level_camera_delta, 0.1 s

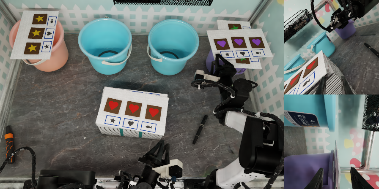R 332 688 472, -17 1 99, 0 -100 1, 44. L 109 729 138, 44 0 90, 71 61 -35, 19. Camera 873, 4 91 42, 100 -5 0

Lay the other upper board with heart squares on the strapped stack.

R498496504501501500501 L495500507482496461501
